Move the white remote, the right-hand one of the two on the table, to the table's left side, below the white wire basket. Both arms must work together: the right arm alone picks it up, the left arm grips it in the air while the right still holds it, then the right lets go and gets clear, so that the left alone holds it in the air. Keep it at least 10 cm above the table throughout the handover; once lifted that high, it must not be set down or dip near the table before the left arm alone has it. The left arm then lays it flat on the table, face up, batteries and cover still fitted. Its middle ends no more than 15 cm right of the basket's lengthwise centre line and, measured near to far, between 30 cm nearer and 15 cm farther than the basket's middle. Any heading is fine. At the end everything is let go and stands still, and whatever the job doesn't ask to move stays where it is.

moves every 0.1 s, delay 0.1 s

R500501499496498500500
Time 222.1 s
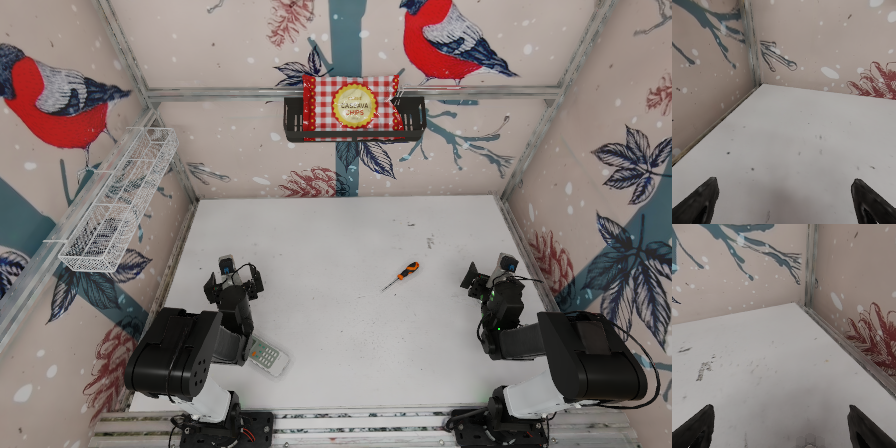C550 R611696375528523593595506470093 L432694370465517592594505534093

R500502499492497499500
R500503498484493499500
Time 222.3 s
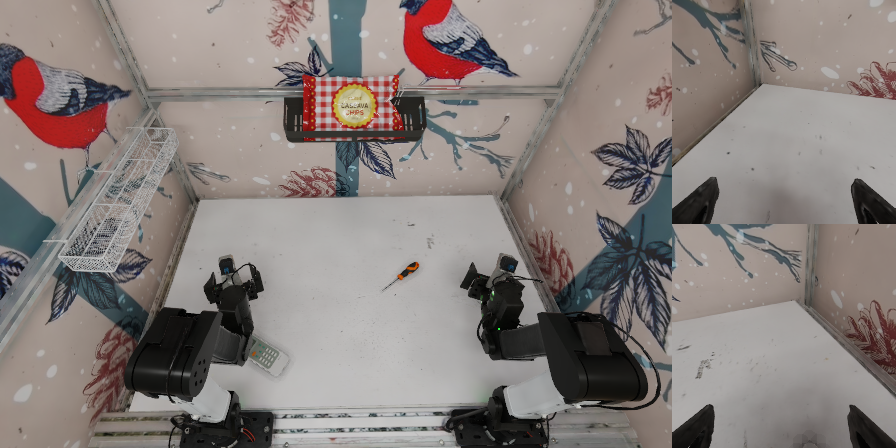C550 R611697374528525593595505470093 L432694370465517592594505534093

R501504499478490498500
R501507499471487498500
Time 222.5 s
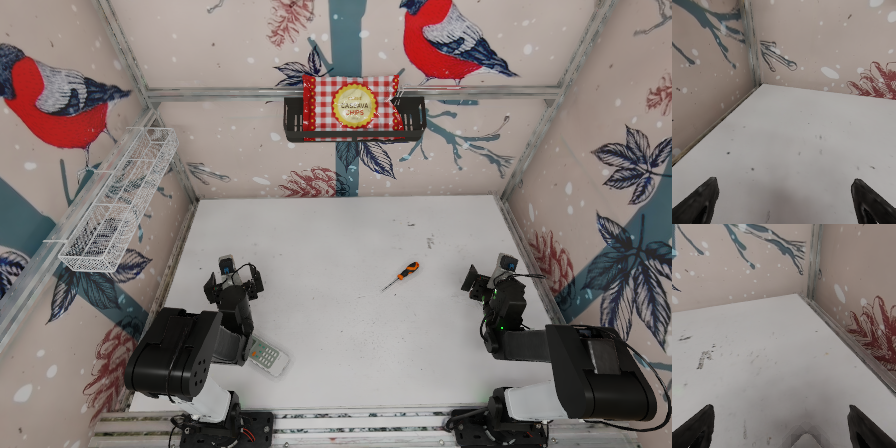C550 R611696374526531592596502472093 L432694370465517592594505534093

R497516495465484498500
R495525490460482498500
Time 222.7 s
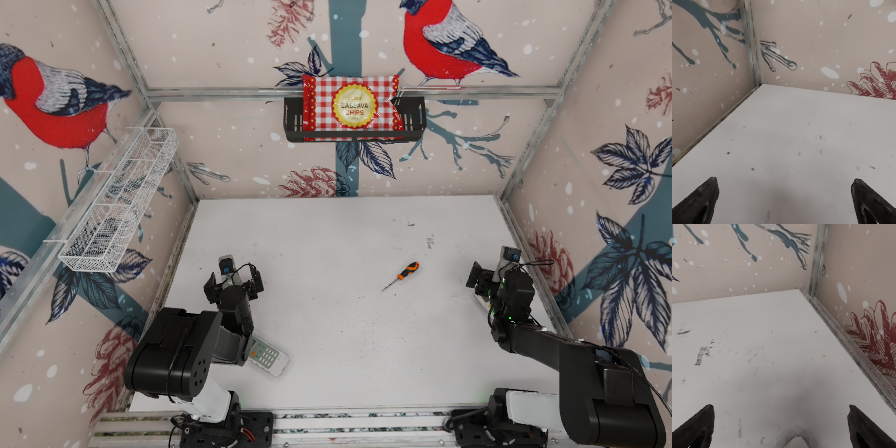C550 R613694375522539589597498477093 L432694370465517592594505534093

R494527486458482498500
R494525484458482499500
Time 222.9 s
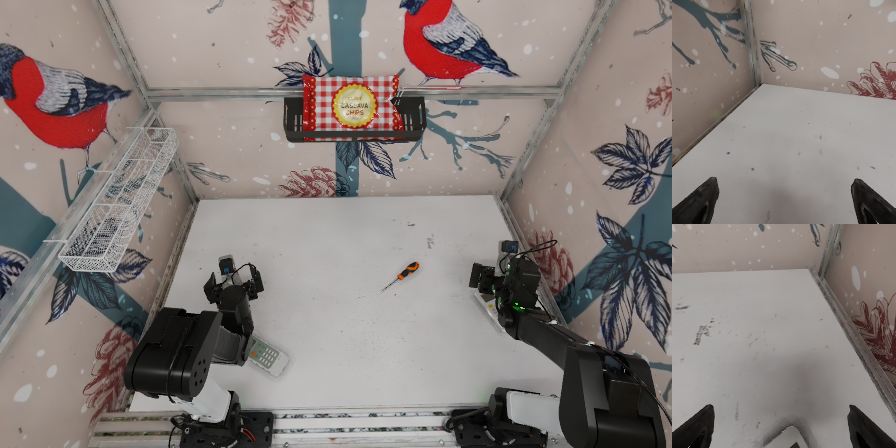C550 R613696375517554583599493485093 L432694370465517592594505534093

R494524482459482499500
R495524480459482499500
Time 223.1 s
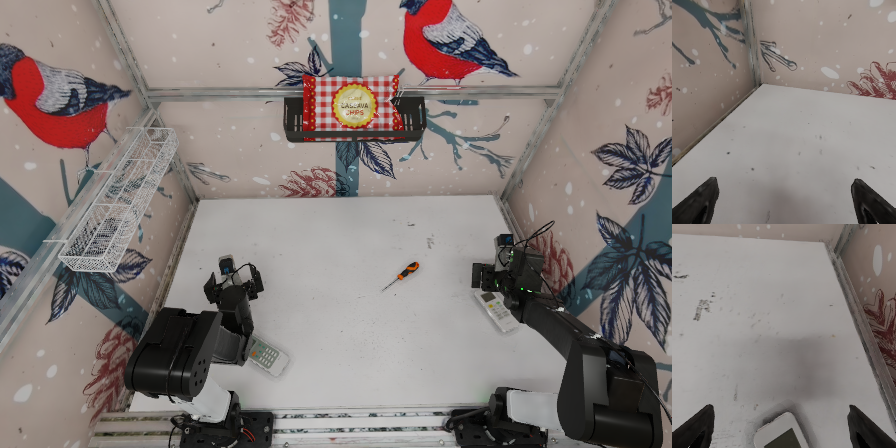C550 R613698375512567573599489494093 L432694370465517592594505534093

R495522477459482499500
R496519477460483499500
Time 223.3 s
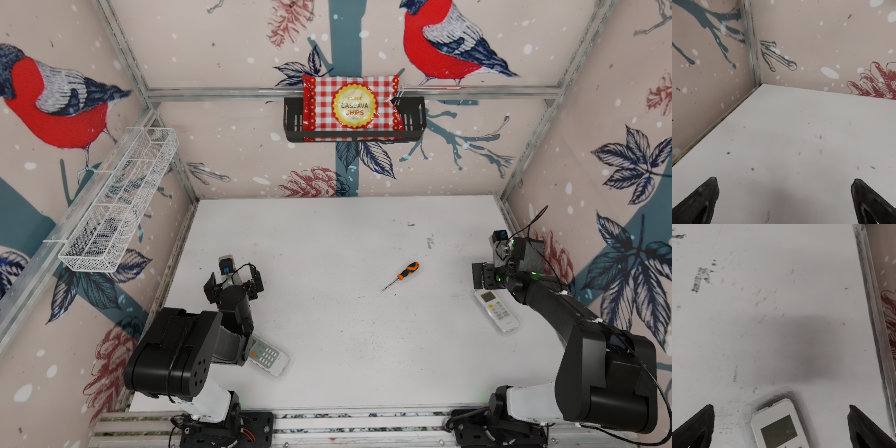C550 R613700375508580560599487504093 L432694370465517592594505534093

R497516476460483499500
R497514475460483499500
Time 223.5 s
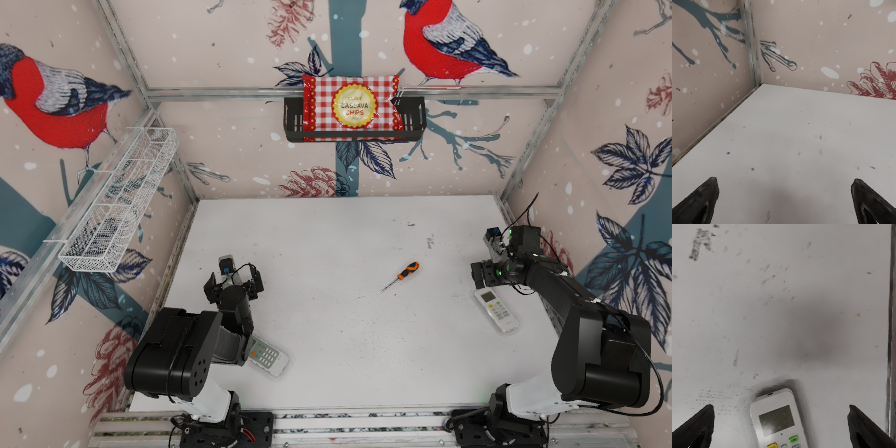C550 R613702374505589546598487514093 L432694370465517592594505534093

R498513473459483499500
R498511472462485498500
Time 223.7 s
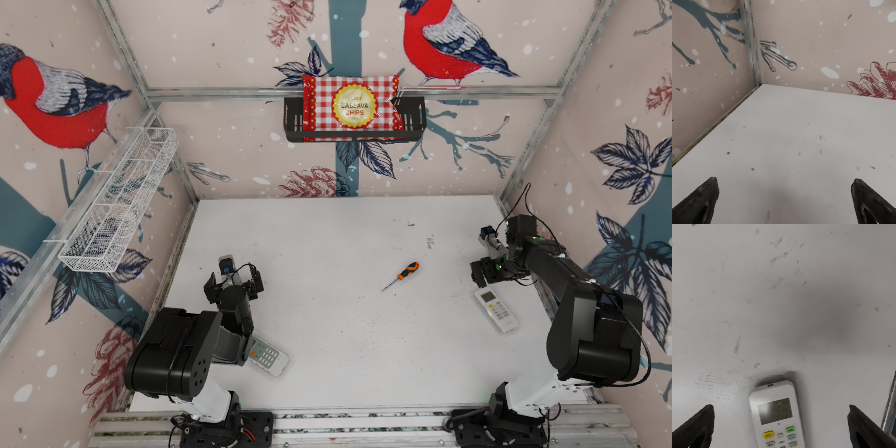C550 R613704374503595530597490523093 L432694370465517592594505534093

R499509470464486498500
R498505470470489498500
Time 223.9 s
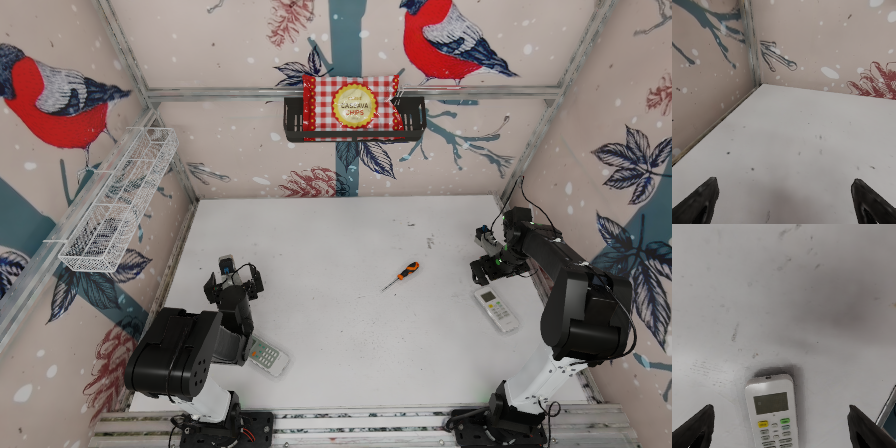C550 R614706373503599515595493531093 L432694370465517592594505534093

R497502473476491499500
R497500476482494500500
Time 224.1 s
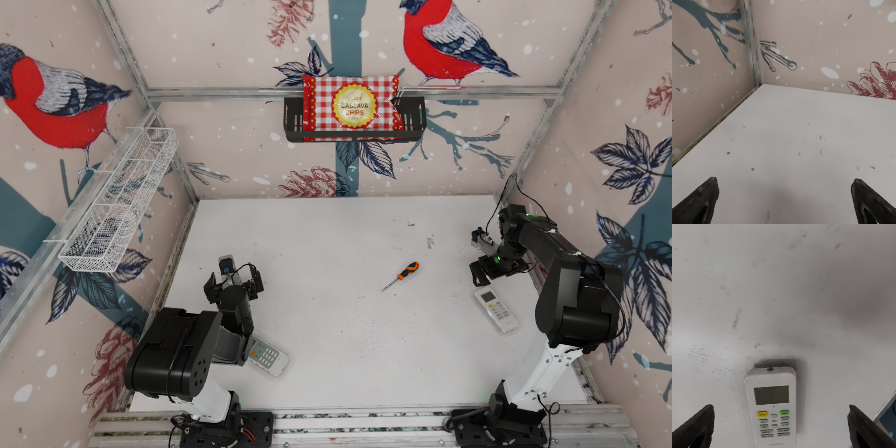C550 R614707372503600504593495536093 L432694370465517592594505534093

R497499480487496500500
R497499484490497500500
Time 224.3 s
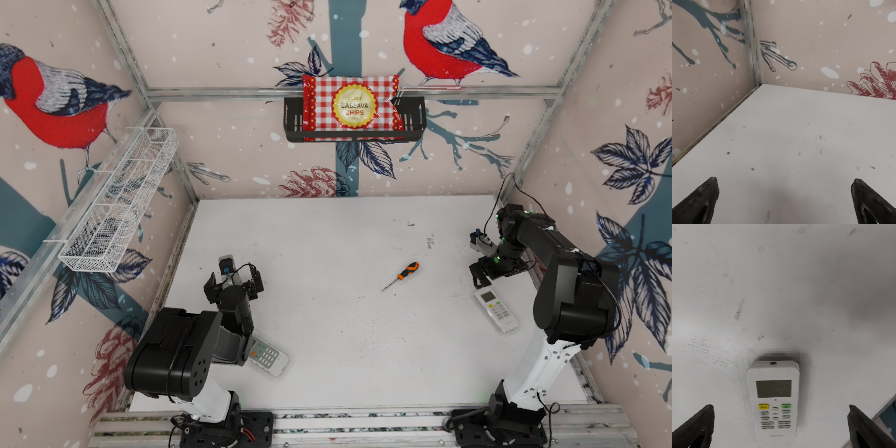C550 R614707370503600499592497538093 L432694370465517592594505534093

R497498487492497500500
R497499488493497500500
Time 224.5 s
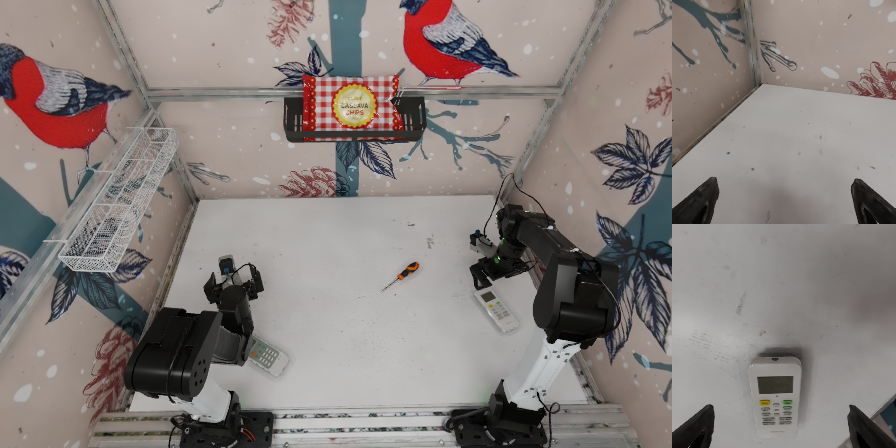C550 R614707370504600498592498539093 L432694370465517592594505534093

R497499490493498500500
R497499491494498500500
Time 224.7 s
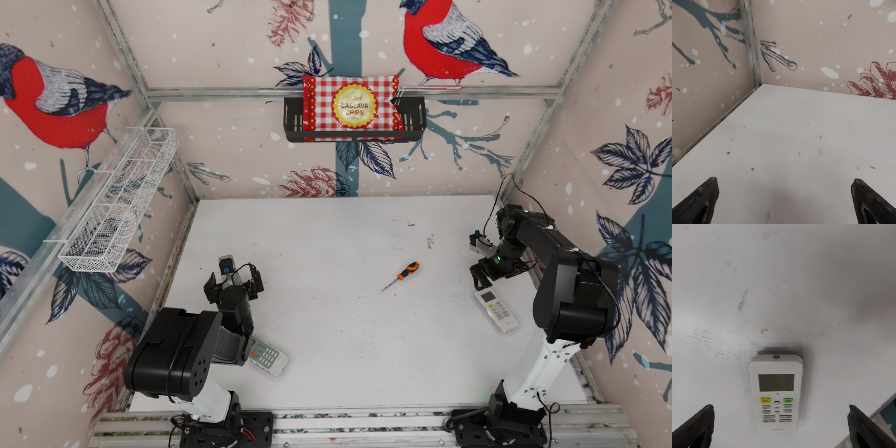C550 R614707369504600496592498540093 L432694370465517592594505534093

R498499492495499501500
R499500494
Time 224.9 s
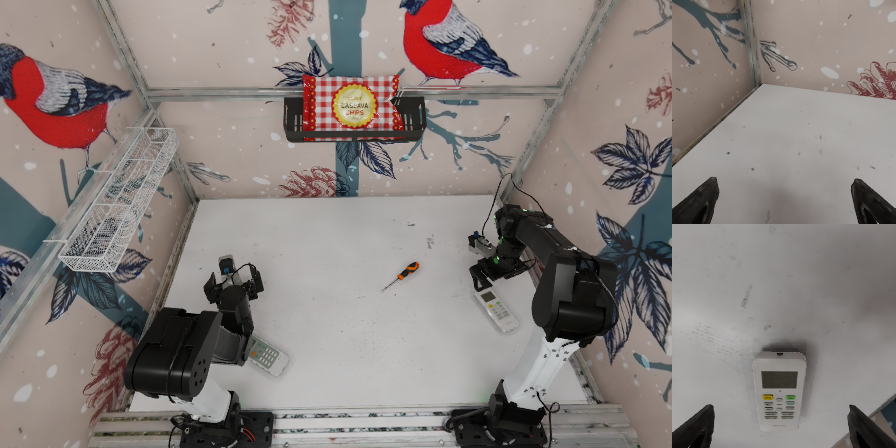C550 R614707368504600494591499541093 L432694370465517592594505534093

R500500496
hold
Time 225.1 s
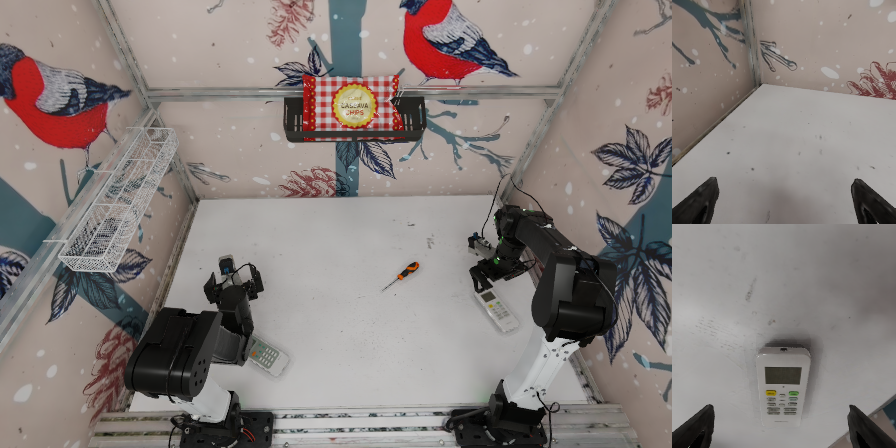C550 R613707367504600492591500541093 L432694370465517592594505534093

hold
hold
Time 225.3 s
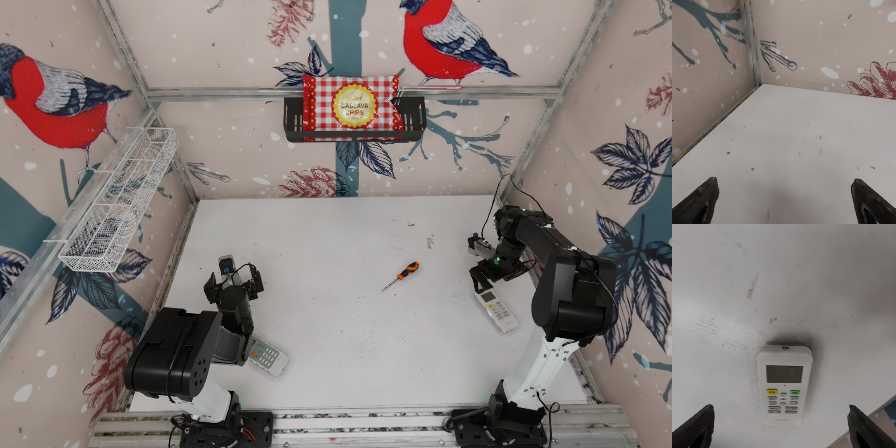C550 R613707367504600491591500541093 L432694370465517592594505534093

hold
R501504499
R502507497499501499500
R502518496497501498500
R502530495495502497500
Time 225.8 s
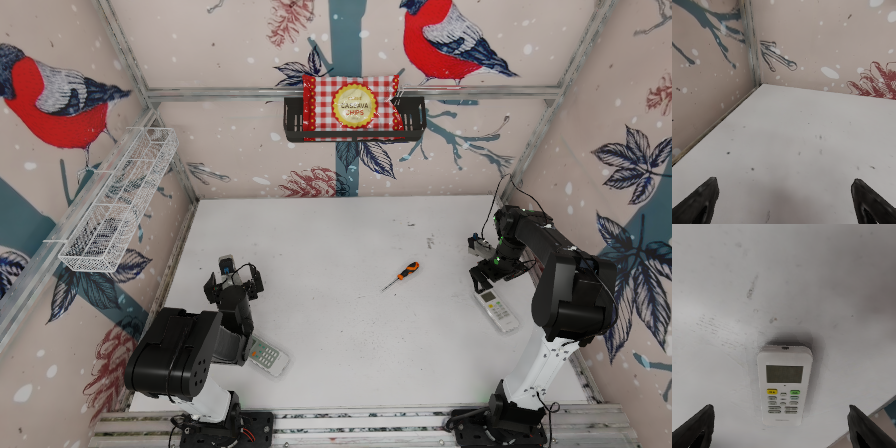C550 R613707367504600491591500541093 L432694370465517592594505534093

R502537495494502497500
R502537496494503497500
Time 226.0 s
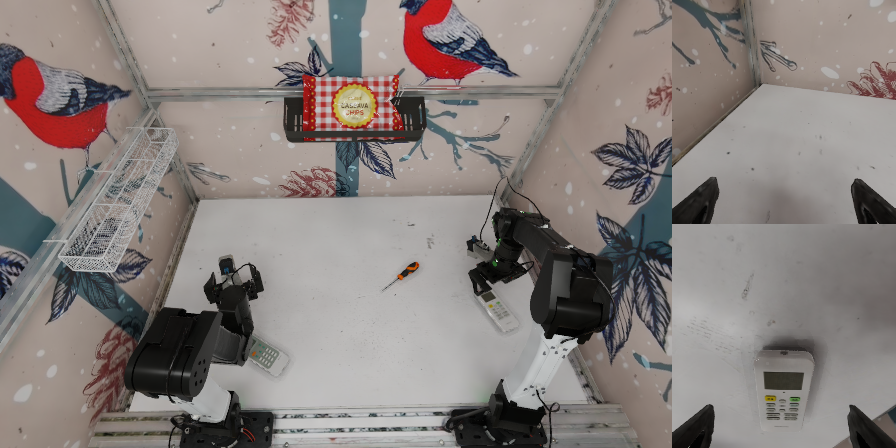C550 R614711366504599488591501541093 L432694370465517592594505534093

R501527499497502497500
R500519499
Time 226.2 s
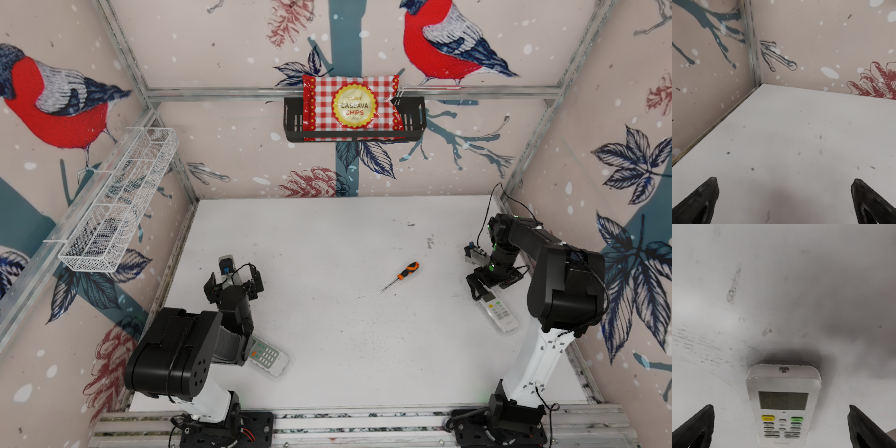C550 R614717365505599484592502540093 L432694370465517592594505534093

R499511498
R498508498
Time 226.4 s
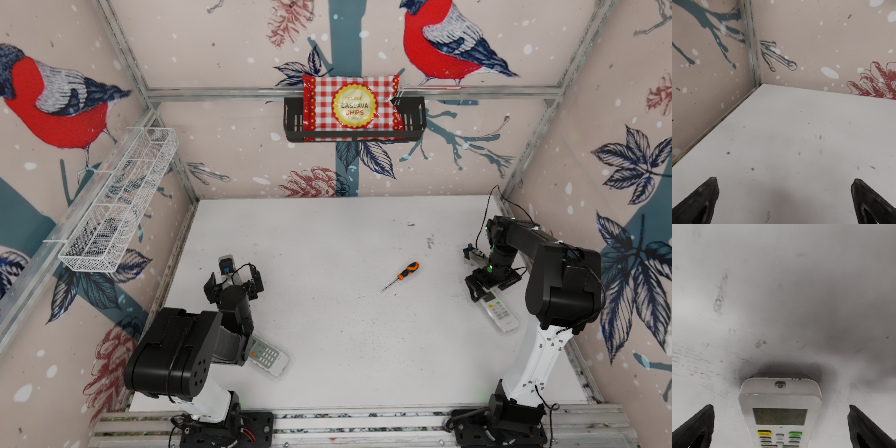C550 R615719366506598484592501540093 L432694370465517592594505534093

R498506497
R498506496
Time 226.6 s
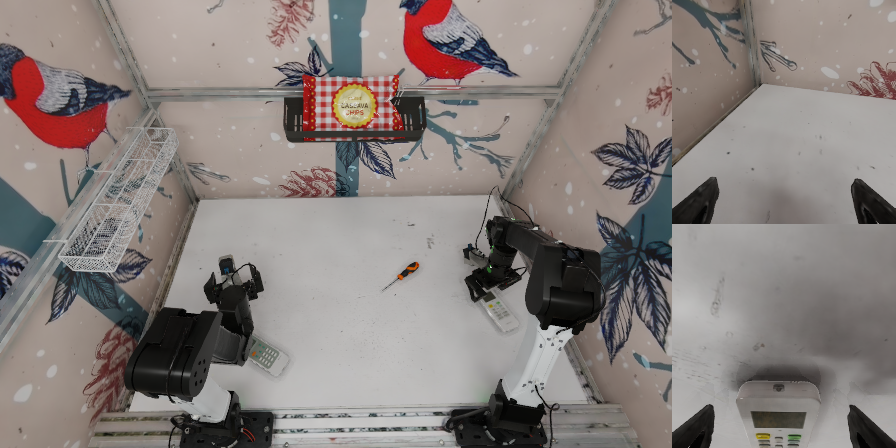C550 R615719366506599484592500540093 L432694370465517592594505534093

R498506496
R498506495
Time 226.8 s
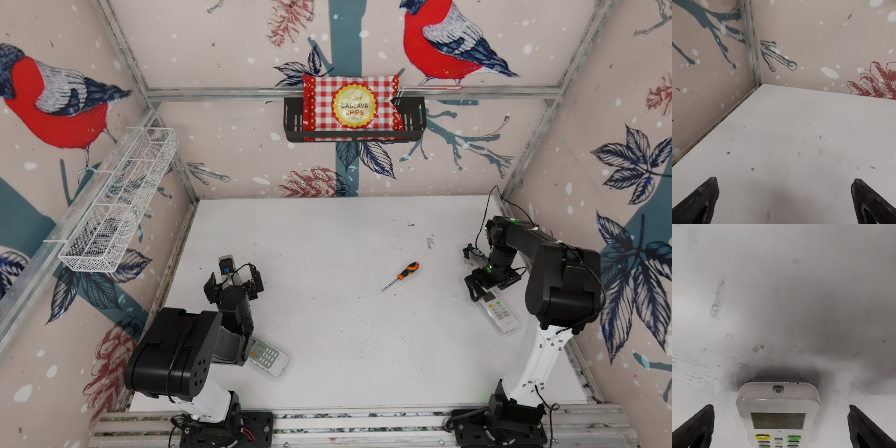C550 R615719366506599485592500540093 L432694370465517592594505534093

R498504496
R499502498
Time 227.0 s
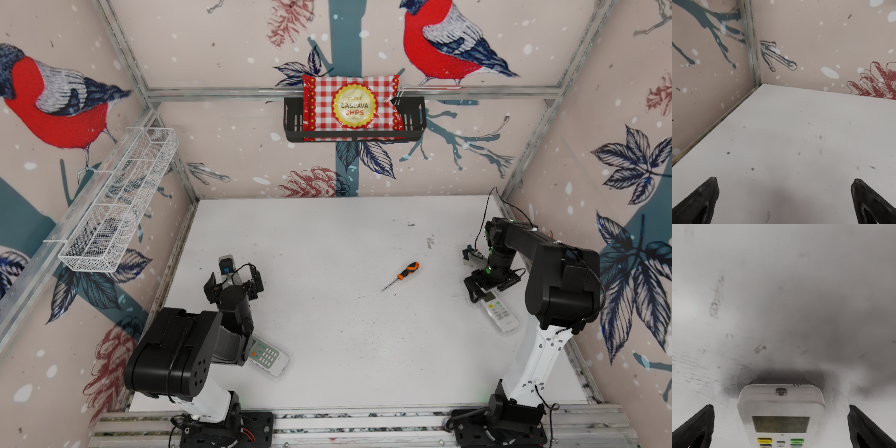C550 R614720365507598484592500540093 L432694370465517592594505534093

hold
hold
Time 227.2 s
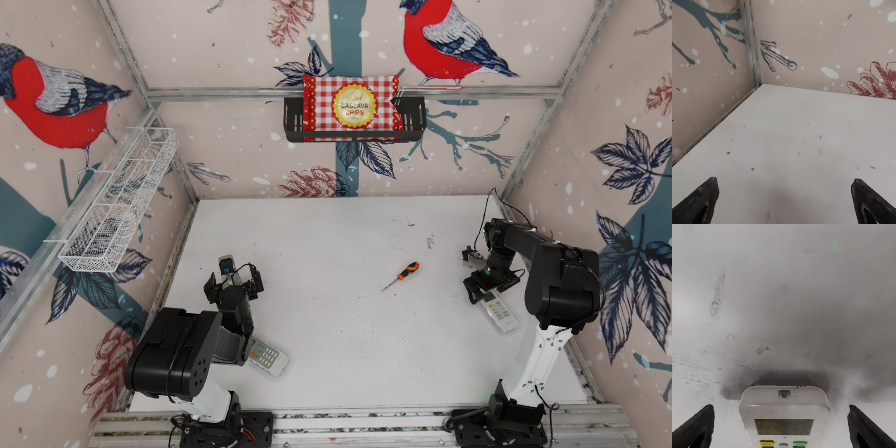C550 R614720365507598483592500539093 L432694370465517592594505534093

hold
hold
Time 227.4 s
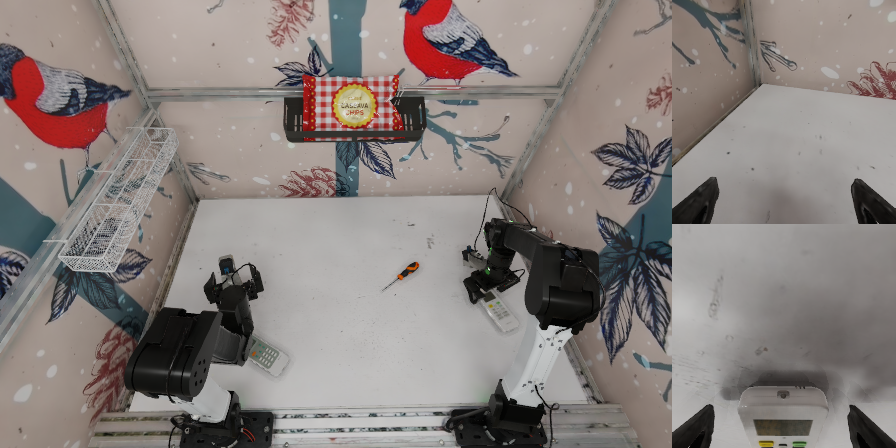C550 R614721365507598484592500539093 L432694370465517592594505534093

R500500499500500500460
R500500500500500500460
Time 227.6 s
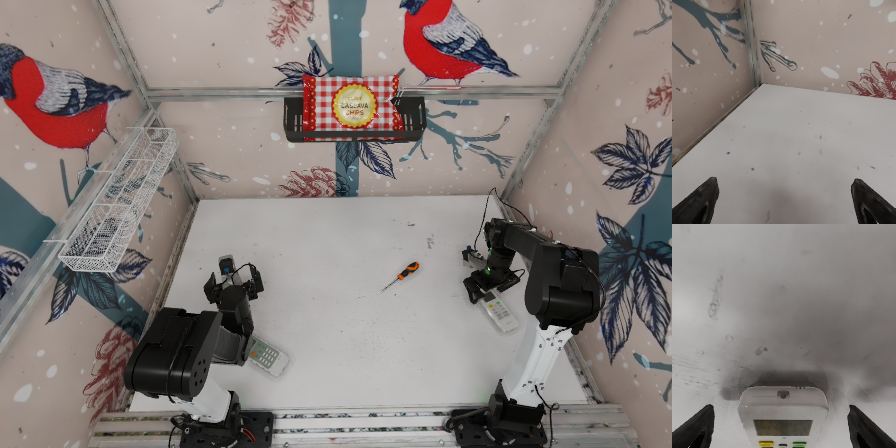C550 R614721365507598484592500539084 L432694370465517592594505534093

R500500500500500500460
R500499500500500500460
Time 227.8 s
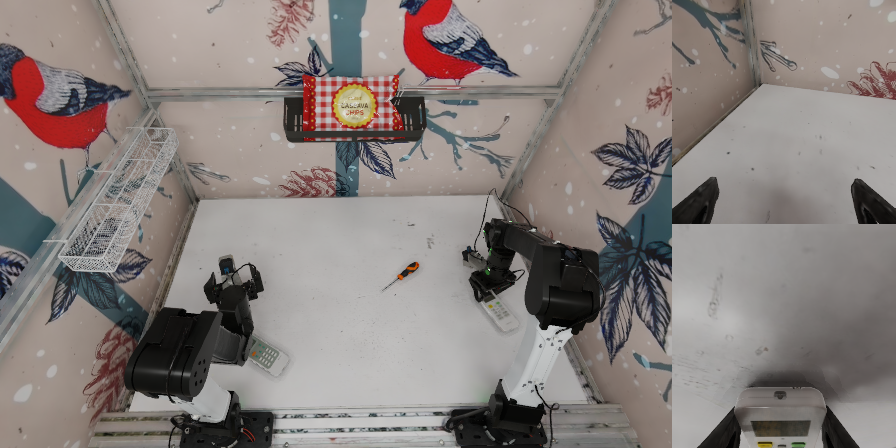C550 R614721365507598483592500539055 L432694370465517592594505534093

R500499500500500500460
R500499500500500500460
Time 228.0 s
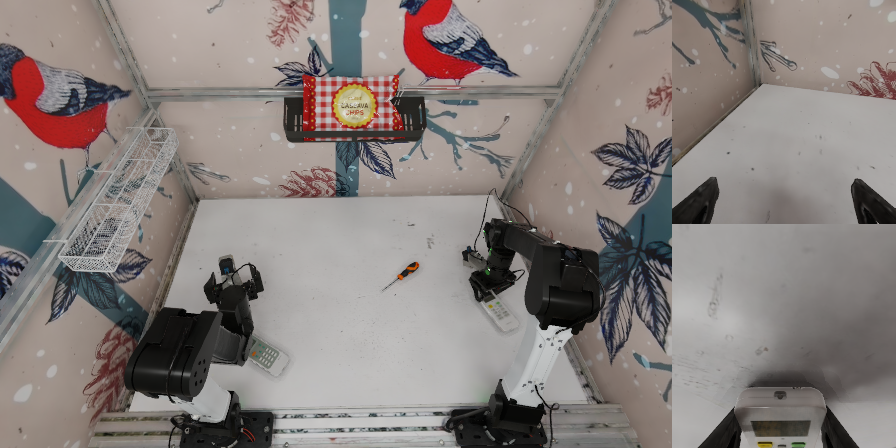C550 R614721365507598483592500539055 L432694370465518592594505534093

hold
R499491500 L506496498499503500500
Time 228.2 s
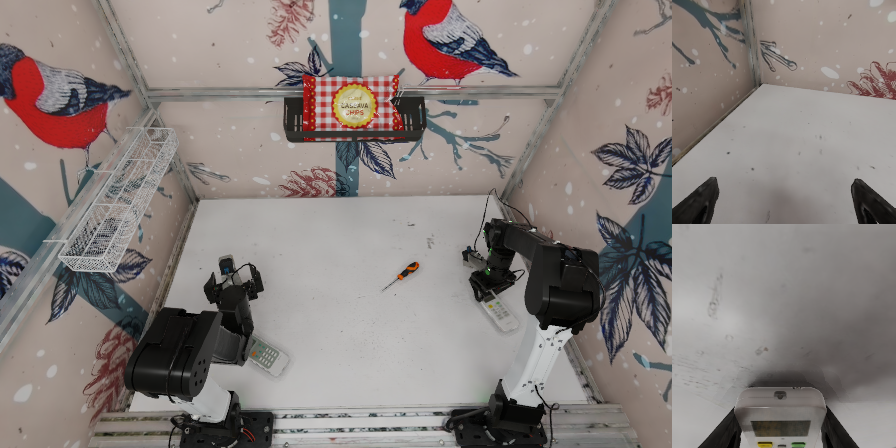C550 R614721365507598483592500539055 L432694370465518592594505534093

R499482500 L513493496499505501500
R495462500501508501490 L528483491497512502500
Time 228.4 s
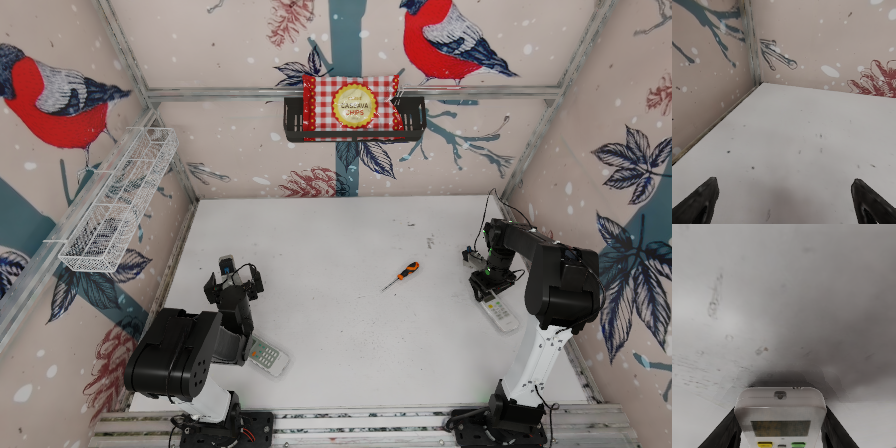C550 R614721365507598483592500539055 L433694370465518592594505534093

R490442502502515502490 L542477487496517503500
R478429502504523502490 L552477483493522504500
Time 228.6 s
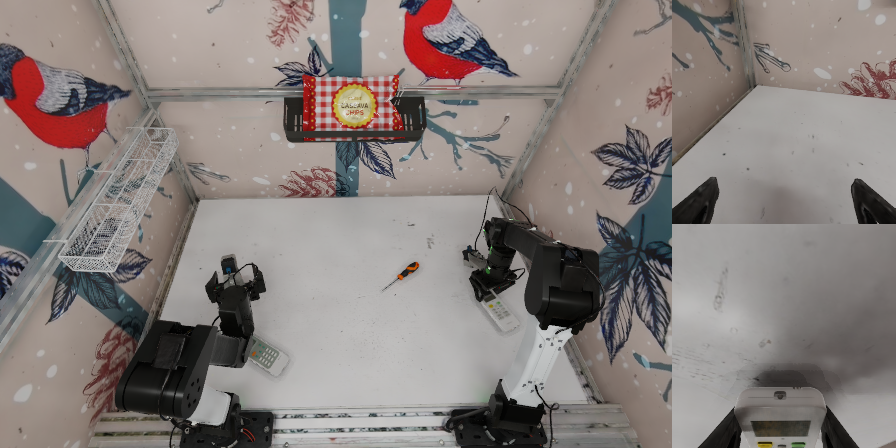C550 R614718365507598482593500536055 L437690369471517594596505529093

R467424498504529503490 L556485481489524506500
R452433492502532505490 L558494480485524507500
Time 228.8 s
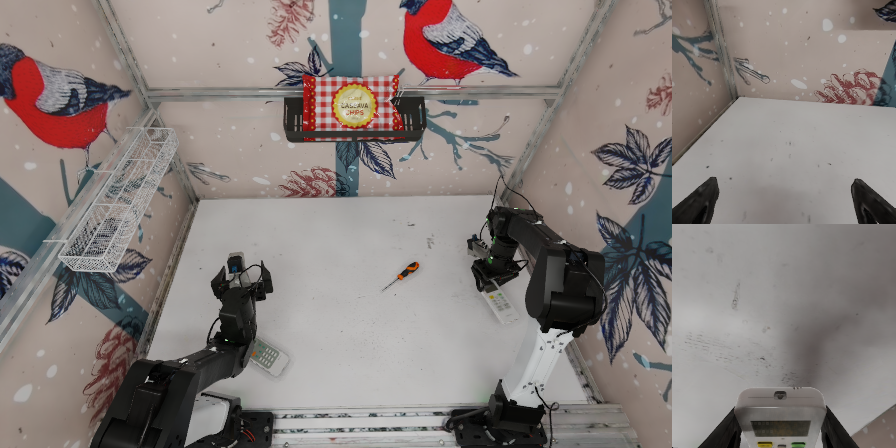C550 R611708367505599485596499527055 L445683366482515597598505518093

R443442488500534506490 L560494481485524508500
R436454488500536506490 L561494480486524508500
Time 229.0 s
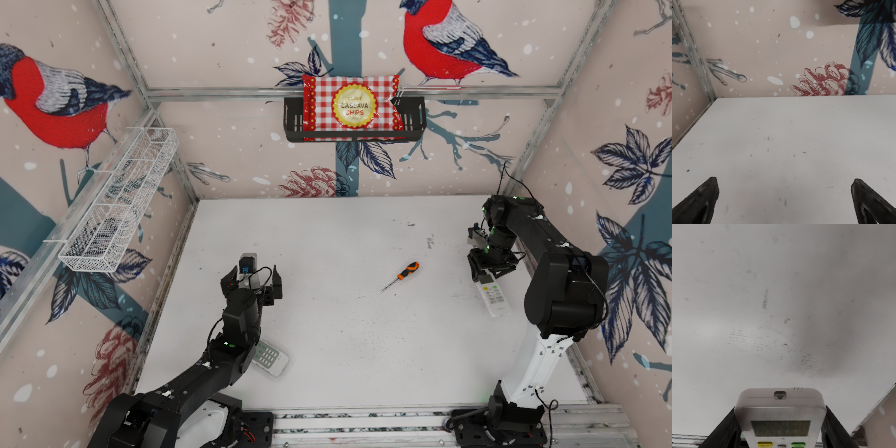C550 R604699368502599487599499514055 L455681364495520598600508504093

R433460489501538506490 L560494480487524508500
R431465492502539506490 L559494479488524508500
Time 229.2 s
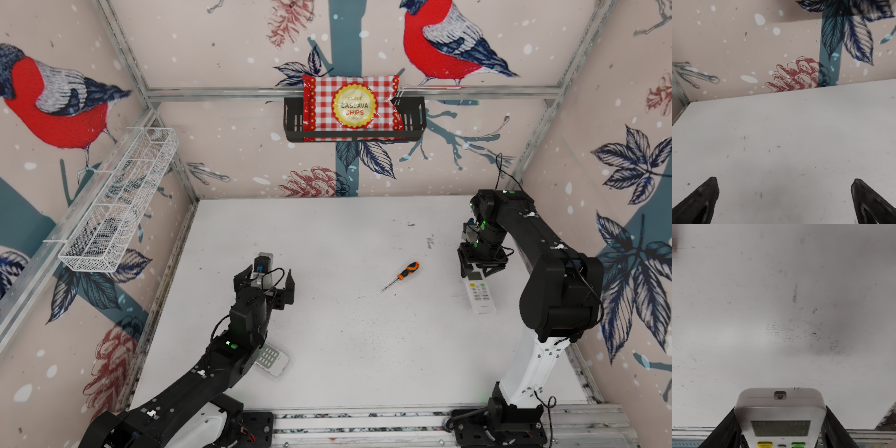C550 R594694366499599487600501499054 L465679361507525597599511490093

R431469494503540506490 L559492478490524507500
R430473497504540506490 L560490478492524506500
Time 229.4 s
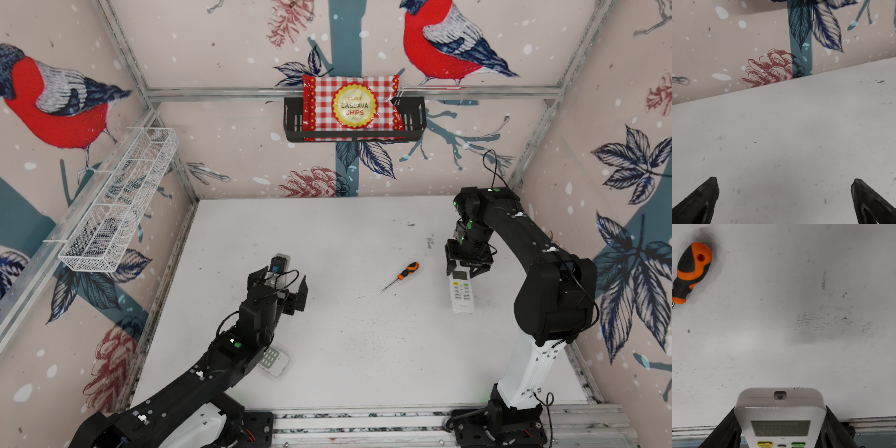C550 R583690365496599488599502483054 L475678358519531593596513476093

R430475498505540506490 L560489478492523505500
R430477501506540506490 L560491479493523505500
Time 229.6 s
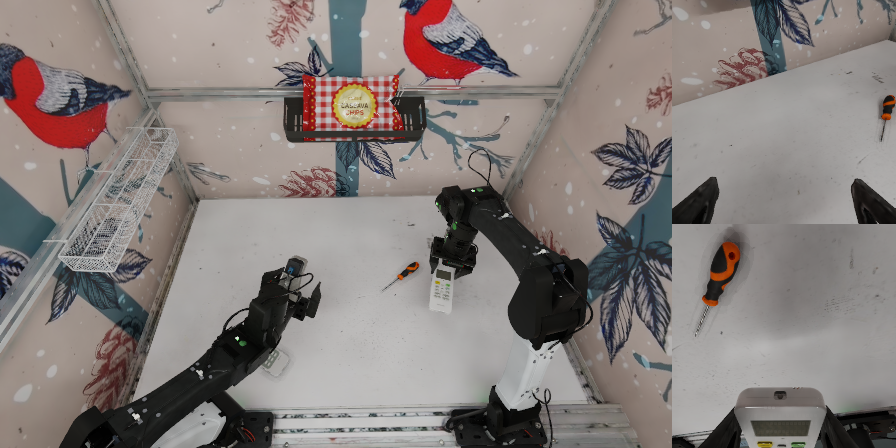C550 R572689363493599488595502468054 L485677354530536588592514463093

R430478505507540506490 L559491479493522505500
R435480508507536507490 L553492481494521504500
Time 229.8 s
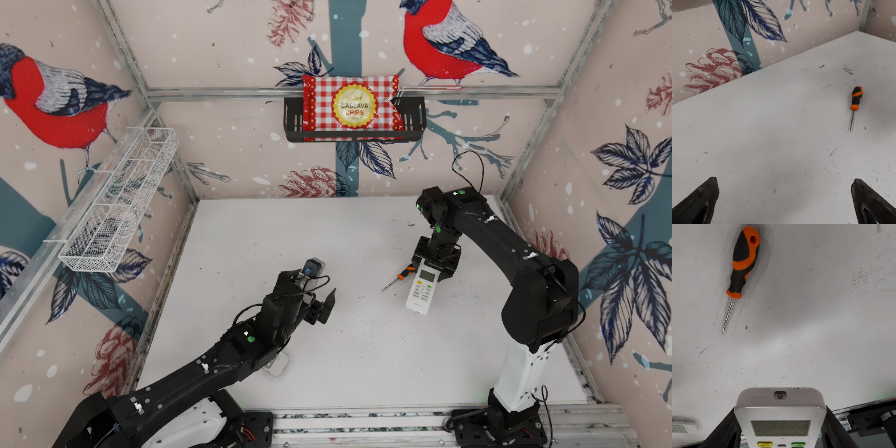C550 R561687362492599491588503453054 L495677351540541582586514451093

R440484509506532507490 L548491483495519503500
R451490510504523505490 L539491486497516501500
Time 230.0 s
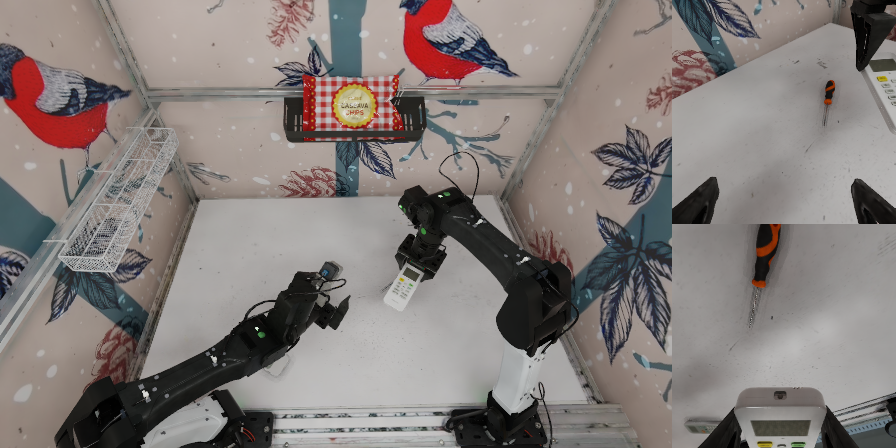C550 R551684361489599496580507441054 L504677348548545575579514441093

R458494509502515504490 L534491488498514501500
R469494509502509504490 L526490491499510500500
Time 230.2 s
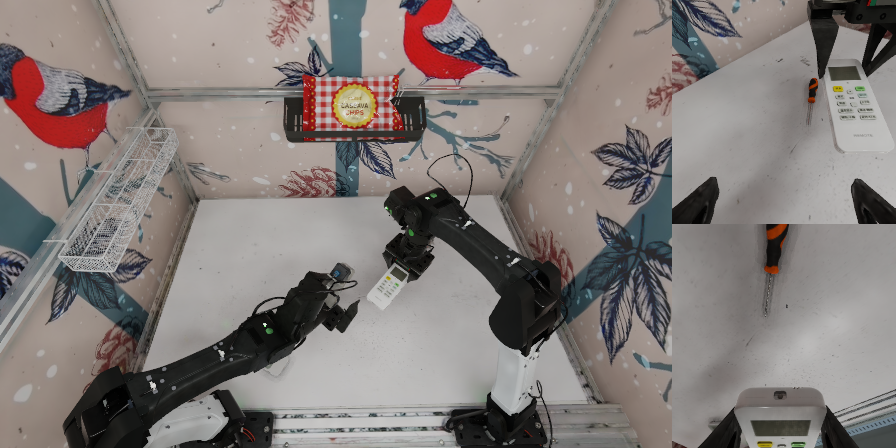C550 R543684361488599497574507433054 L509677346553548570575514435093

R478492507502506504490 L521489494500508500500
R487492506502504503490 L514488496501505499500
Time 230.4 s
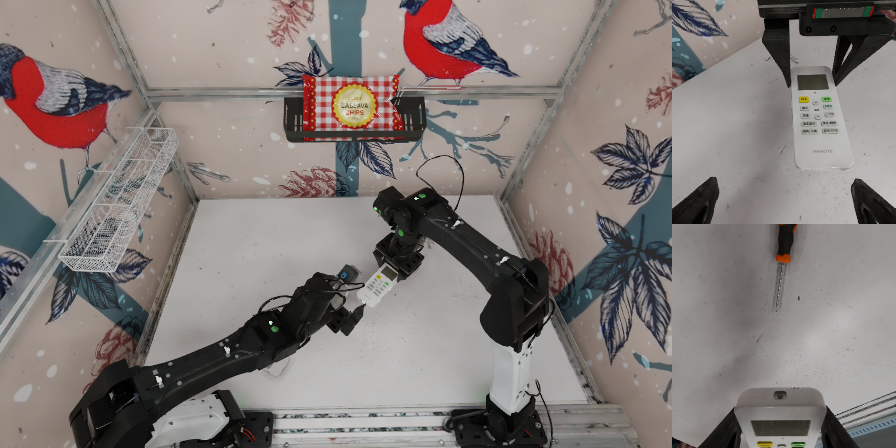C550 R538684362487599498571508430054 L513678345555550567571513431093

R491492506503503503490 L509488498501503498500
R494493505502502503490 L506488500502502498500
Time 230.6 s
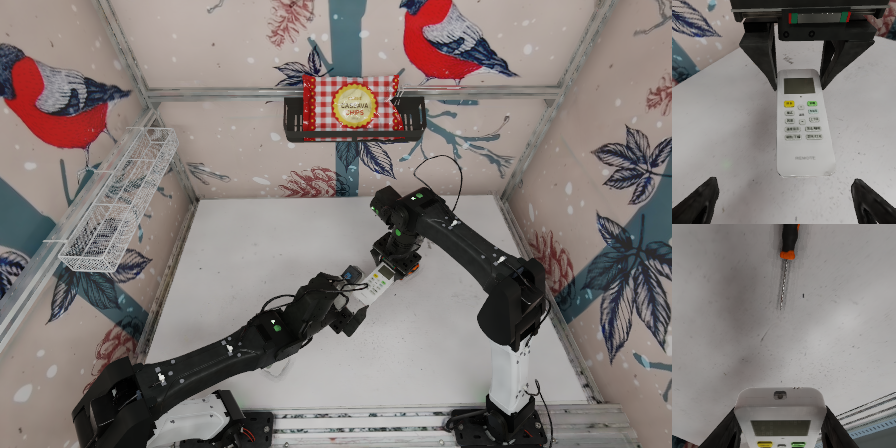C550 R537684362487599499570508429054 L514678344556551565570513430093

R495493504502501503490 L505488500502502498500
R495493505502501503490 L505487501502501498500
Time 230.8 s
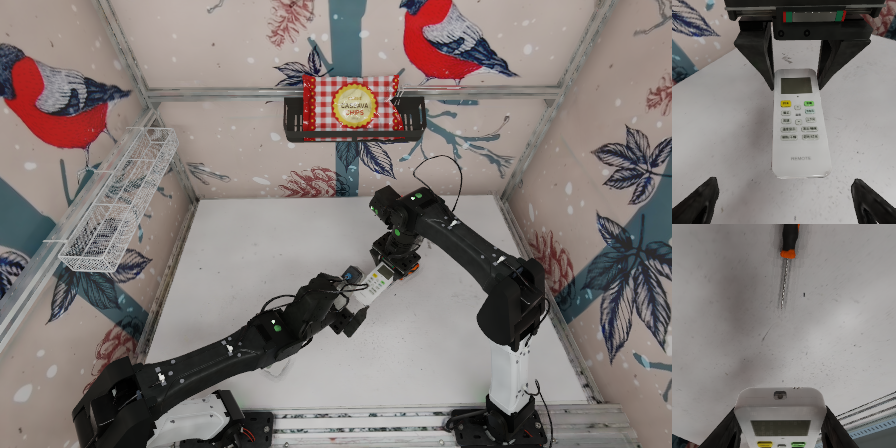C550 R537684362487599499569508429054 L514678344557551565569513429093

R496493505502500503490 L505487501502501498500
R496494504502500503490 L504488501
